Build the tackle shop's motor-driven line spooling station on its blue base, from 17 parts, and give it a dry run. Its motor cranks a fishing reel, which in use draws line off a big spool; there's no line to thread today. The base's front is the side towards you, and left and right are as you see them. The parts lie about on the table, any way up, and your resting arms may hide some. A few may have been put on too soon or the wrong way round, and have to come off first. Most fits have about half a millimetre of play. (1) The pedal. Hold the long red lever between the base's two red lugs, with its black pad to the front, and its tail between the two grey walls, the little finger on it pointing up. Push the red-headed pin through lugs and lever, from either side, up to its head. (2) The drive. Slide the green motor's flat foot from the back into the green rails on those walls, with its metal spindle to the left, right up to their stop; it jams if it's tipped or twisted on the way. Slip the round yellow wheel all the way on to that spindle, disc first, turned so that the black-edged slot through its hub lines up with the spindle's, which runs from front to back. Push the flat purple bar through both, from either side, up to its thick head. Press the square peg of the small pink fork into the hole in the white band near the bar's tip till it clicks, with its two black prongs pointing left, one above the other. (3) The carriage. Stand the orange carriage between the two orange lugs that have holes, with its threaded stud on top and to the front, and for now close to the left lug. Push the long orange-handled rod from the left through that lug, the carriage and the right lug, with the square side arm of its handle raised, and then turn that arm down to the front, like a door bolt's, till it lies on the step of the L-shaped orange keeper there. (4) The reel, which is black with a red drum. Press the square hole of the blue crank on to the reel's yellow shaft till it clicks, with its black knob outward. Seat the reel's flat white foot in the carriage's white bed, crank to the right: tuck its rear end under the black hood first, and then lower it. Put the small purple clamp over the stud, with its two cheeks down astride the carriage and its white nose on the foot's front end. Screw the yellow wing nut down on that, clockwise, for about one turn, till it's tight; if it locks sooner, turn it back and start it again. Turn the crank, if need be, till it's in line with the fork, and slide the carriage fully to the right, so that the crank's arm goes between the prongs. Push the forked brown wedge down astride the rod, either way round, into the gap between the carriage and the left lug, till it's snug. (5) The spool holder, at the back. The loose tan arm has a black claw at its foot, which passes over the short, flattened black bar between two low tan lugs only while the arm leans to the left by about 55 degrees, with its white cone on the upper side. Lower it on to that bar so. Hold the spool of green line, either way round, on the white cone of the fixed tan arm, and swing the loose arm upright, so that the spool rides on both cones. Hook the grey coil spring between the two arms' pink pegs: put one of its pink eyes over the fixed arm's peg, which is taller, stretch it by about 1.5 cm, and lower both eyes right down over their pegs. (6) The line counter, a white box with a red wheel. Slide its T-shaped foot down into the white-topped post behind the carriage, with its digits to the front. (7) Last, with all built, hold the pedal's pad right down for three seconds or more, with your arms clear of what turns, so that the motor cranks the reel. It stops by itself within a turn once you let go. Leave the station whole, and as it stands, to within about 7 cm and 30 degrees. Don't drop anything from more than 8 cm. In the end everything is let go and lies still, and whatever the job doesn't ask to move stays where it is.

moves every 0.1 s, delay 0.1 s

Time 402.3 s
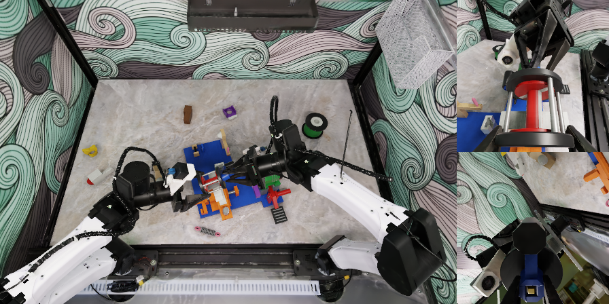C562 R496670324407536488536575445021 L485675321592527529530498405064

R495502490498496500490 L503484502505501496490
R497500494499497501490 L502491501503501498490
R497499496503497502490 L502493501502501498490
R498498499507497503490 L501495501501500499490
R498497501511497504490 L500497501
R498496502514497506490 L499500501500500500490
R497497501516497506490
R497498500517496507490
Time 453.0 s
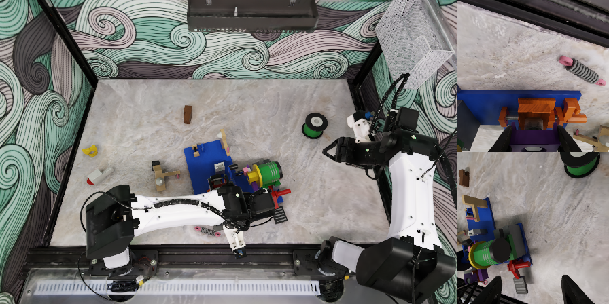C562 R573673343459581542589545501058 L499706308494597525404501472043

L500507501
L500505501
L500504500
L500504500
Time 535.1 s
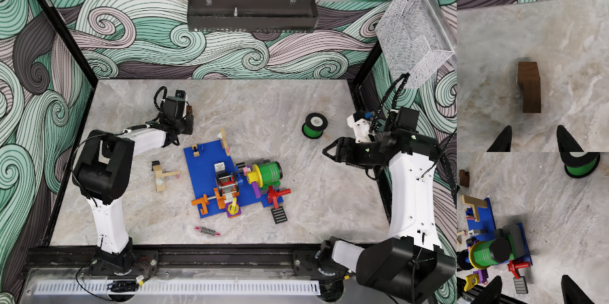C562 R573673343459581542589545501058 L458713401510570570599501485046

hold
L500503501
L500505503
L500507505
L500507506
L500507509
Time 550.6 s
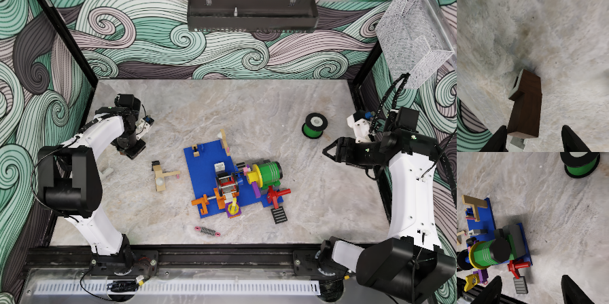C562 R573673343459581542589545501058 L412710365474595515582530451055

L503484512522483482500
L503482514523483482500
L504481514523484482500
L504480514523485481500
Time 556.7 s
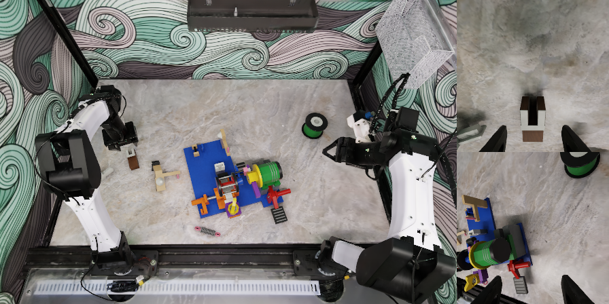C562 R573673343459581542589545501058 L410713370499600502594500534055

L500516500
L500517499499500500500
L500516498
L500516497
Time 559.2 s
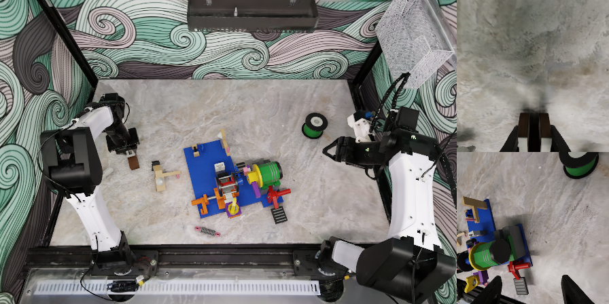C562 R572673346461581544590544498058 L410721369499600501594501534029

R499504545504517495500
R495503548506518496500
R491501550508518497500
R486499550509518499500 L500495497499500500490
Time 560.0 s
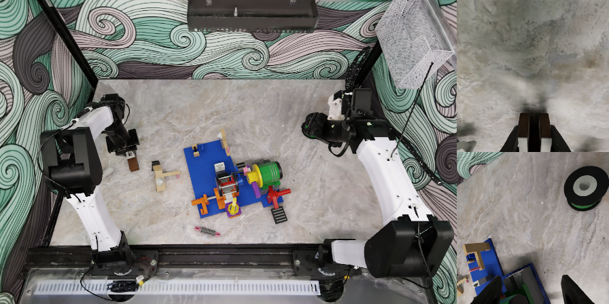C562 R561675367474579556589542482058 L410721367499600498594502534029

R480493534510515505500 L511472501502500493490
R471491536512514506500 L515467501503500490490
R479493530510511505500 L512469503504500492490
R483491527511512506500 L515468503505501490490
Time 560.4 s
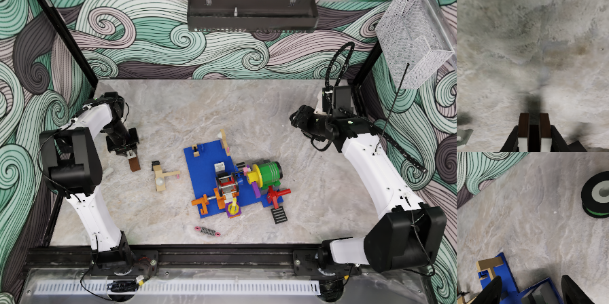C562 R552675374476574562585547476058 L413718366505600495594497535029

R482488525511512507500 L517468502505501488490
R476488526512512508500 L520467501505501485490
R471490525511511508500 L522465502506501484490
R468489525512512510500 L523462501506500483490
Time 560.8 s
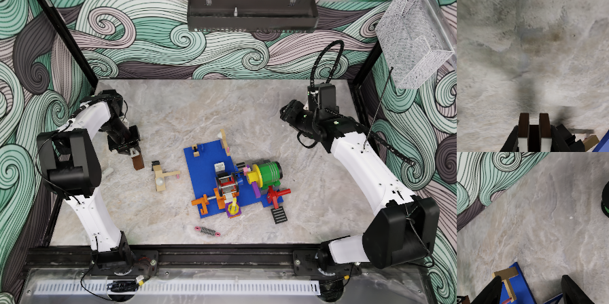C562 R543674379476568569579555473058 L418714365517598496593485535029

R465486524512513512500 L525459500507500481490
R464484523513513514500 L525459499506500481490
R463482520513513516500 L526457498507500480490
R462479518514513518500 L527455498507500479490
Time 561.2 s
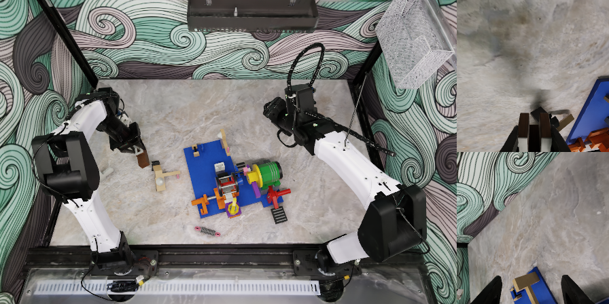C562 R530673382474562574571564471058 L425707364533594498589470535029

R466479516514512517500 L526456497507500480490
R464479513513512518500 L526453499507500480490
R464480511512512519500 L527451501509500479490
R468482509511511518500 L524454502509500480490
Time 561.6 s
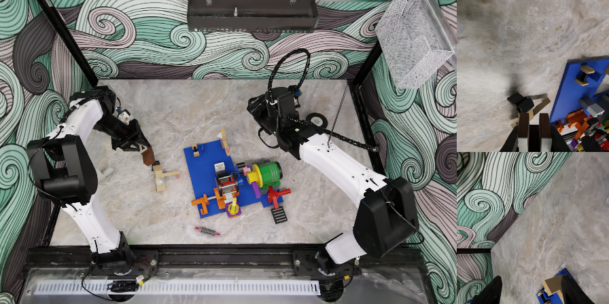C562 R517670384471552580558576472058 L431700363549587500582454535029

R467481507511510520500 L525454506510498479490
R466480505511511522500 L527454510510497478490
R471482504510510520500 L525457511510497480490
R469484500509509521500 L526458520512495479490
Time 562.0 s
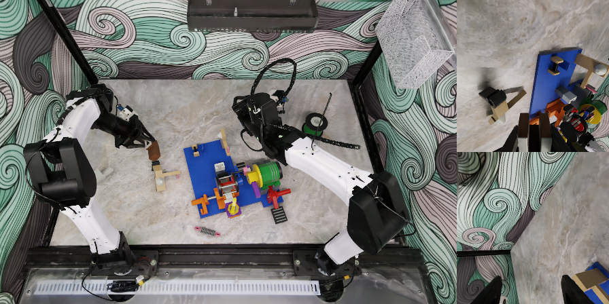C562 R504668383467542584544586474058 L437693364563578505572440534029

R468484498509509523500 L528457529515494478490
R475485499509509520500 L525461529514494481490
R472488495508508522500 L527462533515495480490
R473489493508508524500 L531464535515496478490
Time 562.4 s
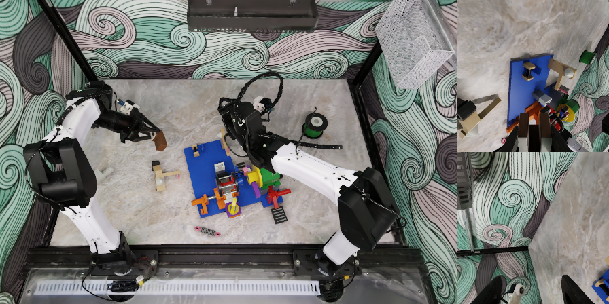C562 R494666380463533587528593476058 L442688371573567515560428535029

R478489495507508522500 L529468530513497480490
R475493491506507523500 L531470530512499478490
R474495488506507526500 L534472530511500476490
R481496490506506522500 L528476524509501479490
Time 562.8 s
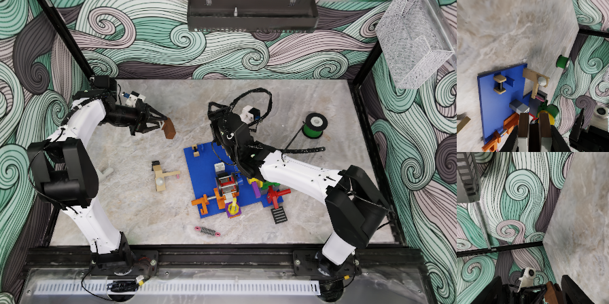C562 R486667376461526588512597477058 L449684379580555523548418530029

R482502487505505521500 L530478520508504478490
R486501488504505520500 L530477517507506478490
R489499491504505518500 L527477513507507480490
R491502490503504514500 L525478508507508482490
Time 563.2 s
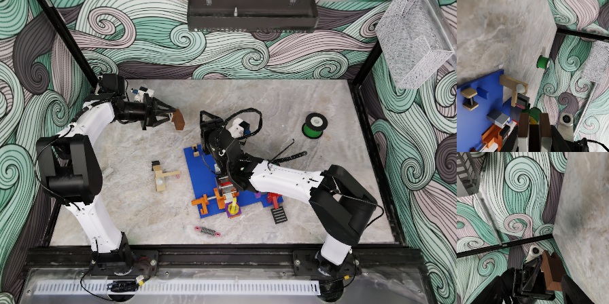C562 R478671370458519589496597478058 L457682386589538524532409526029

R494502492503504510500 L521479503506508484490
R496504493502503508500 L518480501506507486490
R497504494502503506500 L516482500505507488490
R498504495502503505500 L514483500505507489490
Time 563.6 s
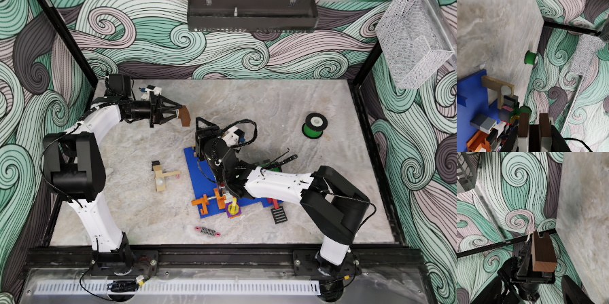C562 R475673368457517589491597477058 L461680387593530522524406524029

R499502497502503504500 L511484500505506491490
R500500499502503504500 L511487498504506492490
R502498500503503504500 L512489496503507492490
R502498501503504504500 L514491495503507492490
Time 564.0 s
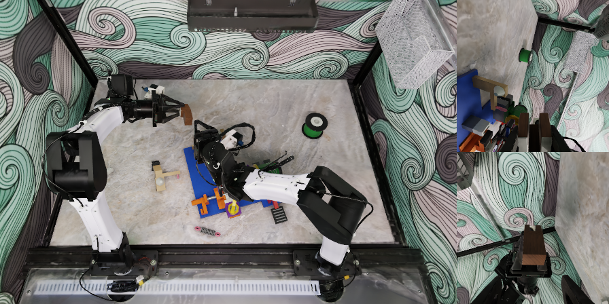C562 R474675366456517588490597477058 L463679387595525521520405523029

R502498501503504503500 L514493495502507493490
R502498501502503503500 L511491495503506494490
R502498500502502502500 L508489497504506494490
R502497500 L506487497505505495490
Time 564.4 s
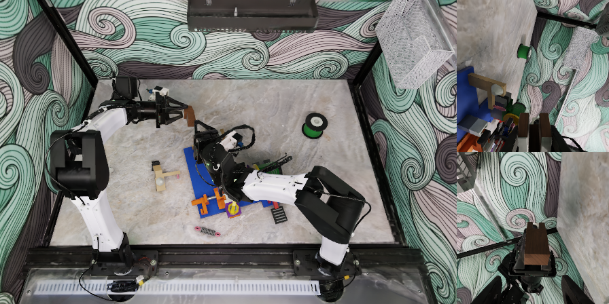C562 R474675366457515589488597478058 L466680387596523518518405525029

R501498500 L505488497504505495490
L505488498504504496490
L505488498505504496490
L504489499505504496490
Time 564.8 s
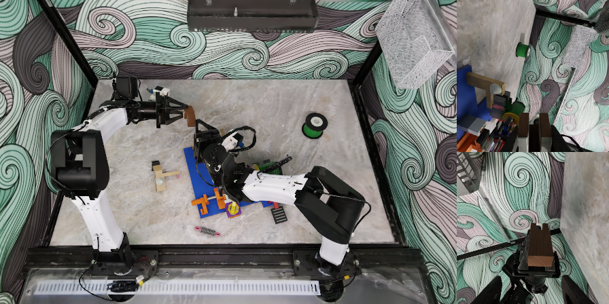C562 R475674367458513590486597480058 L466680386596521517517404524029

L503491499503503497490
R500502500 L501494500
L500496501
L500497502
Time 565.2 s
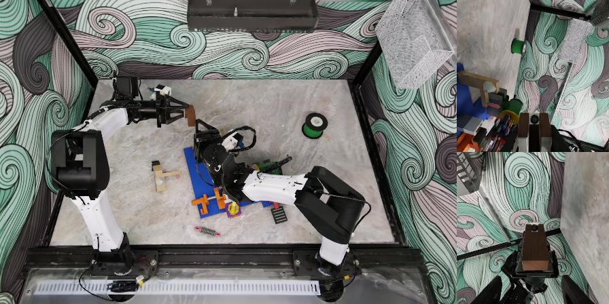C562 R475674367458513590486597480058 L467678386597518514515403521029

L500498501
hold
hold
hold
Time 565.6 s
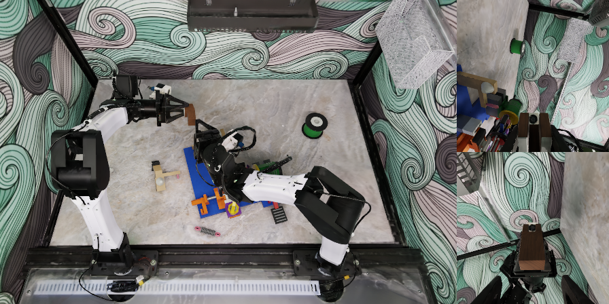C562 R475674367458513590486597480058 L467677386597517514514403520029

R497502506
R495503513
R493502515
R492495517
R491488521
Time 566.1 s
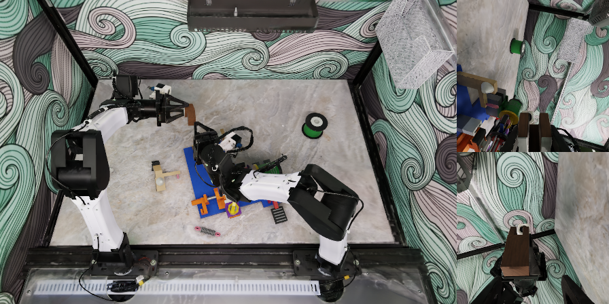C562 R473679368458516589489597478058 L467677386597517514514403520029

R490487523
R492489519
R494490518 L502501498
R495490519 L505501495
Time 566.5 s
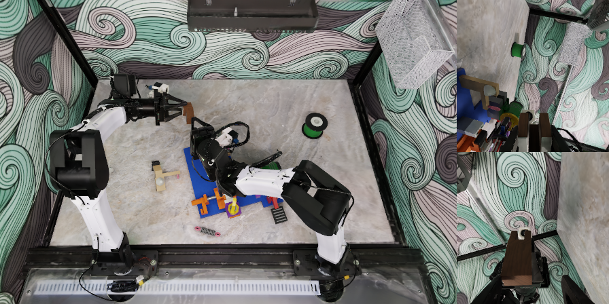C562 R471679372458515590488597478058 L465677388597519517516403520029

R495490519 L506500494
R495489519 L508500492499503498490
R495488519 L510500490498505497490
R495488519 L511500488497505497490
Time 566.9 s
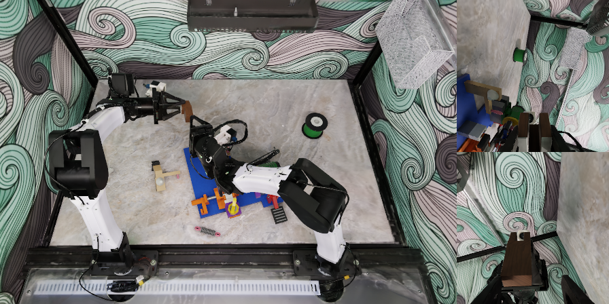C562 R470679374459515590488597478058 L464677390596521520517403518029

R495488518501500502500 L512500485496506496490
R497491514 L507501490498504498490
R496492510 L498502496
R497491509 L495501499
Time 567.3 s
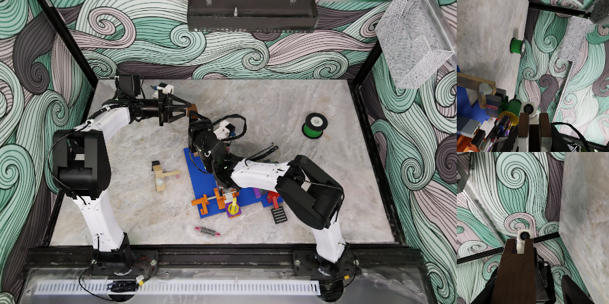C562 R469679378458514590487597478058 L469677386598518513515403520029

R498491508 L495501501
R499490508 L495501502
R499490507 L497500502
R500490507
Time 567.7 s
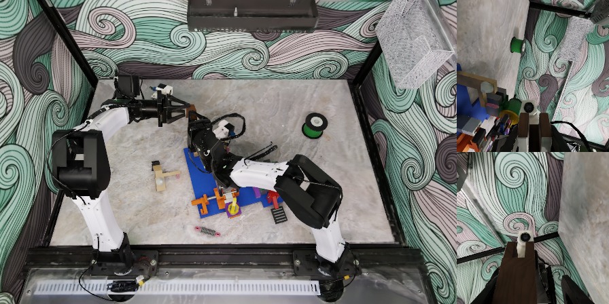C562 R468679378458515590487597478058 L468677386597518513515403520029

R500490507
R500491506
R500495503
hold
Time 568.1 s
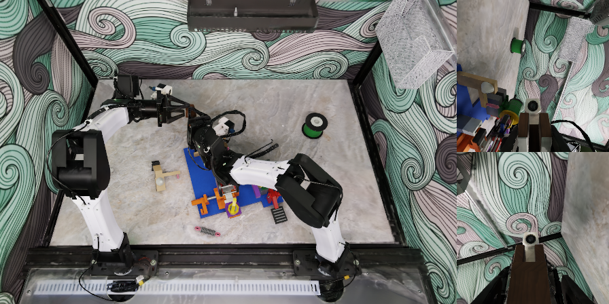C562 R468676380458513590486597479058 L468677386597518513515403520029

hold
R499500499500500500460
R498499498500500500460
R498499498500500500461
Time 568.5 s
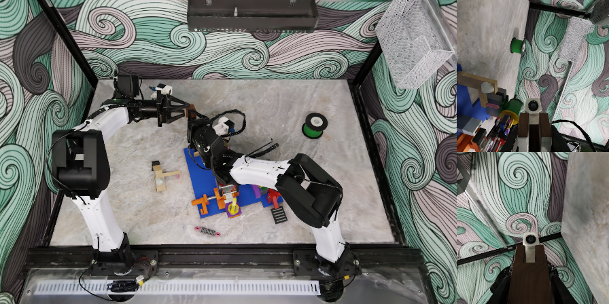C562 R468676380459514590486597479029 L468677386597518514515403520029

R498500498500500500472
R499500498500500500472
R499500498500500500472
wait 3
R500500500 L499500501500499500516
R500501501 L497499501500499500516
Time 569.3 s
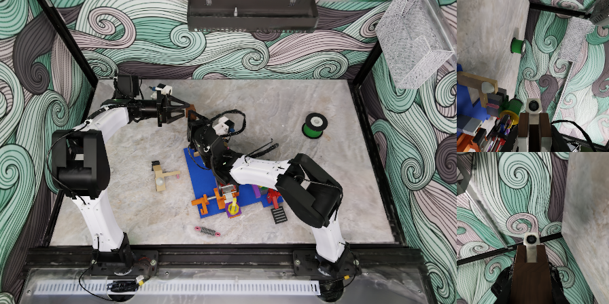C562 R468676380459514590486597479029 L468677386597518514515403520030

L497499501500499500515
L497500501
R500498501 L497500501
R500497501 L497500501
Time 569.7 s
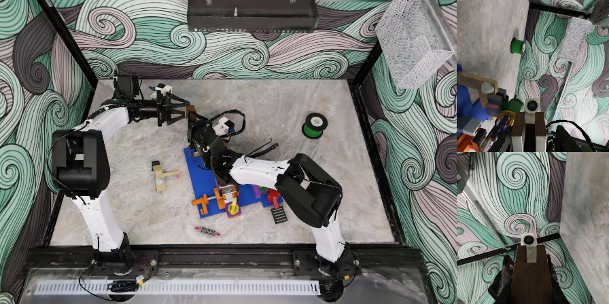C562 R468677380459515590487597478029 L468677386597518514515403520044

R500497501 L496501498499500500500
R500497501 L494501494498501500500
R500497500 L488501492
R500497500 L484499491
R498499499500497497490 L482496495502501500500
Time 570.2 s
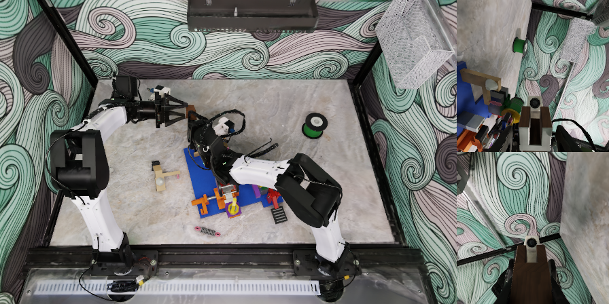C562 R468677380459515590487597478029 L465678385597520514516404521044

R496502498499494492490 L482495497504501500500
R494504497498491488490 L483495499506501500500
R492506495497489486490 L484498499506501499500
R493504494497489486490 L481503500506499501500
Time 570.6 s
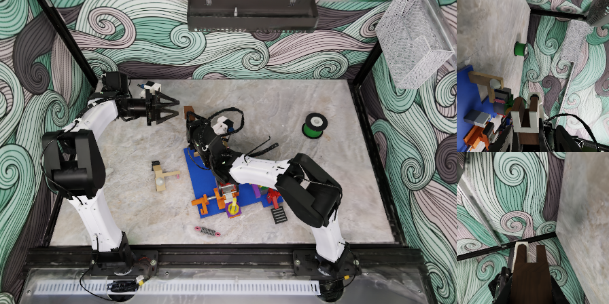C562 R466679380455519587496597477029 L458675385596521517519403513044

R495500494497489487490 L478506502506497502500
R497496494498489487490 L476506503506495503500
R498492493498488488490 L474506504507494505500
R498486491499485487490 L468506504511491508500
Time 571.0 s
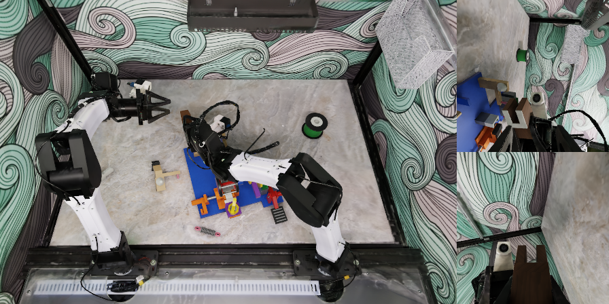C562 R465682379451527583509596474029 L452675386595522522520402509044

R498480488499482485490 L461504504516489511500
R499476489500486489490 L470501502514491510500
R500473485500484489490 L468496503516490512500
R501476482499482488490 L466496503517490513500
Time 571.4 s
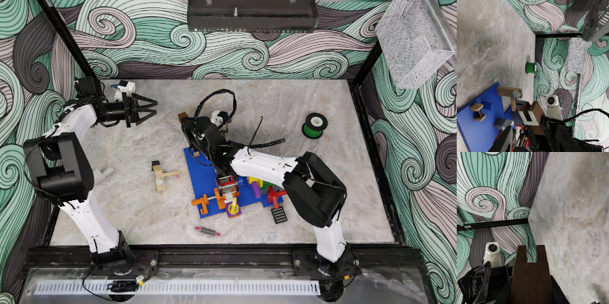C562 R463681376445537575527593474029 L440677388590526536528404501044

R502481485499485490490 L474498501514492510500
R504479483499483490490 L467498501514490512500
R505478479498481489490 L464499500515489513500
R508475474498478487490 L461498498516488515500
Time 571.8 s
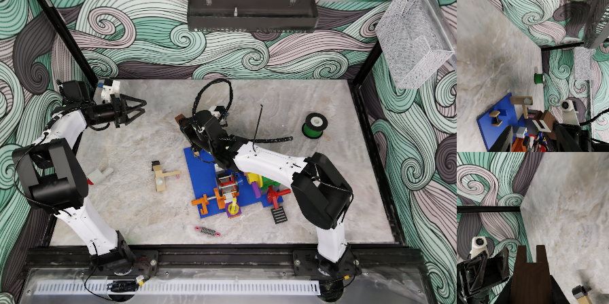C562 R463681373440545566540589477029 L431677388584529546536407494044

R509471472499477487490 L458496497516487515500
R511474471501478486490 L465496496513489513500
R511480471502478484490 L471497495510491511500
R509490472503479482490 L483498497507494508500
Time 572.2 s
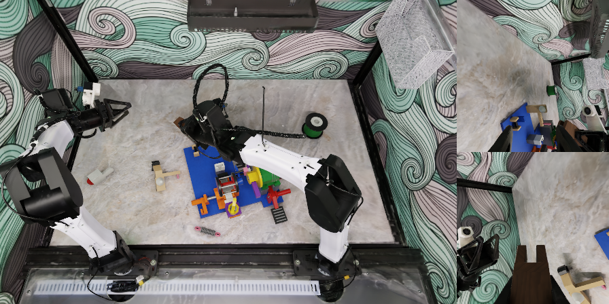C562 R464676368435554554555582485029 L419676386574532560547412489044

R508495473504479481490 L491499499505497506500
R507501475505480481490 L497499500504499504500
R505507476506481480490 L498499500503499504500
R504512478506482479490 L499499500503499503500
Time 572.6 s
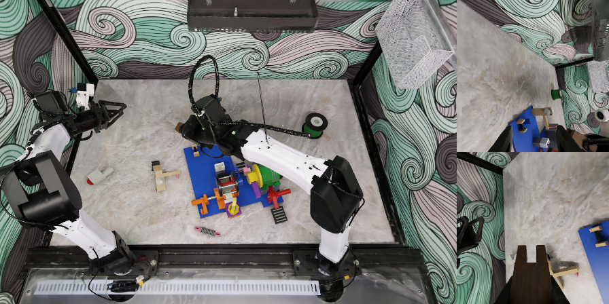C562 R466676364437563546571571500029 L416676385571532563550414488044

R502517477506481478490 L499499500503499503500
R503523478505481478490 L499499500502500503500
R506528479504482477490 L499498501
R508529480503482476490
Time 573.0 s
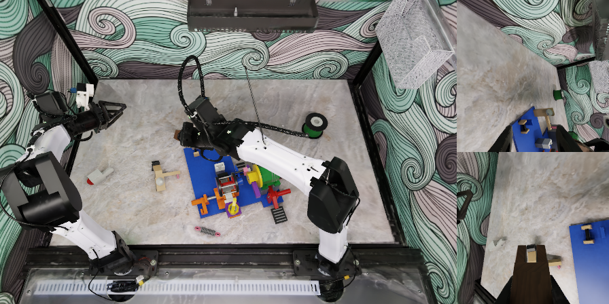C562 R465678358441571540581556519029 L416677385570533564552416487044

R508525480504481477490
R508522480504480477490
R510522479503480477490
R511522479502480478490 L500498500
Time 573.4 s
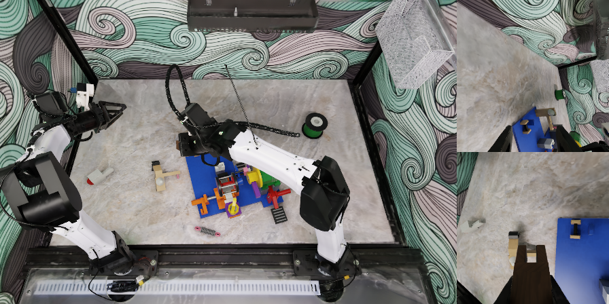C562 R465684354450579535585538536029 L416677385569533564553416486044

R513523478502480478490 L500498500
R515523477501480478490
R514521477501479478490
R514519477500479478490
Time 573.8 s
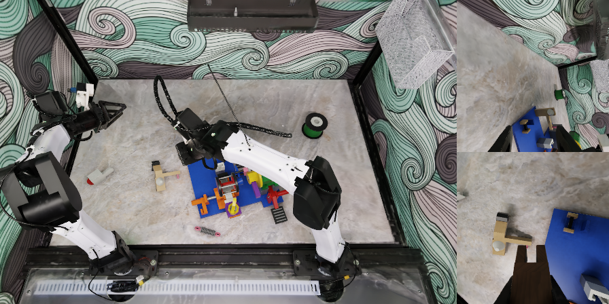C562 R466689350460587529581518556029 L416676385569533564553416486044

R516519477500479478490
R518519476499478478490
R520519476498478478490
R520518476498478478490
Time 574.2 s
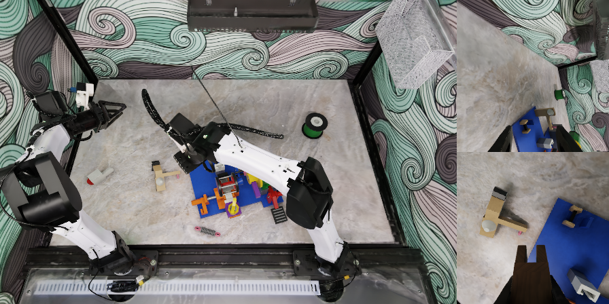C562 R468693345470592525569503572029 L416676385569533564553416486044

R521517476497478478490
R522516475497478478490
R522515475496477478490
R524515475496477478490
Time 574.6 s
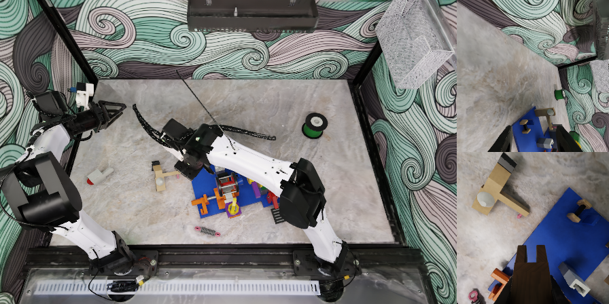C562 R469695341479595521554493584029 L416676385569533564553416486044

R525514475495477478490
R526513475494477478490
R526512475494477478490
R527511475493477478490
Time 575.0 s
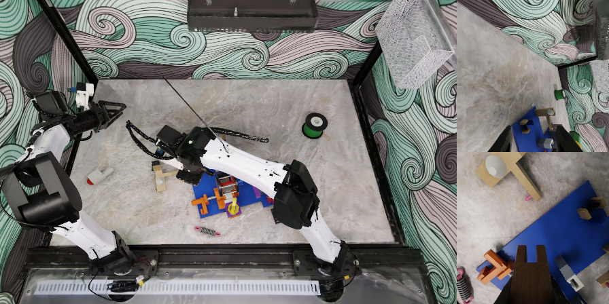C562 R472698337489598518532487594029 L416676385569533564553416486044

R529510474493477477490
R529509475492477477490
R531508475492477477490
R532507475491477477490
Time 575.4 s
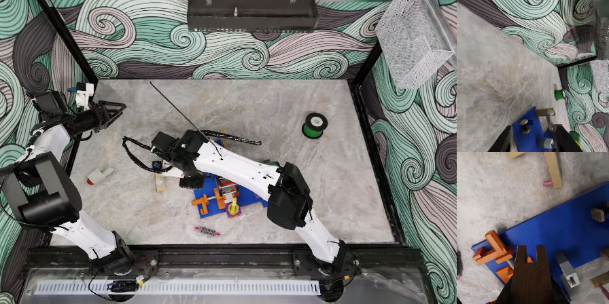C562 R474699333499599515508485599029 L416676385569533564553416486044

R533506475490478477490
R530505476490480479490
R529505478491482480490
R527505480492485482490
